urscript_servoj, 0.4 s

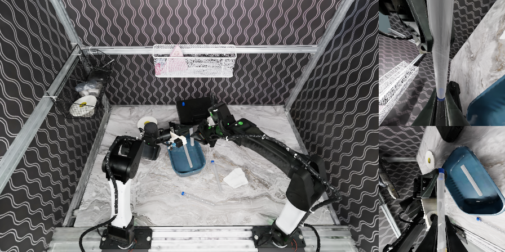R joints 36 101 89 -34 -21 72, 353 30 218, 30 68 -67, -33 -59 -74, 12. L joints -14 121 58 71 60 57, 429 49 174, 27 -96 7, -42 -18 -89, 14. Camera -120 54 886, 62 0 -78, -1 -100 0
servoj([0.6342, 1.7600, 1.5495, -0.5918, -0.3706, 1.2653]) # right
rq_move(222) # right
servoj([-0.2405, 2.1139, 1.0124, 1.2336, 1.0492, 0.9883]) # left
rq_move(216) # left

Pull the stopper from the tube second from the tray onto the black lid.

servoj([0.6533, 1.7337, 1.5544, -0.6839, -0.4476, 1.1689]) # right
rq_move(255) # right
servoj([-0.2172, 2.1389, 1.0363, 1.1587, 0.9635, 0.9537]) # left
rq_move(225) # left
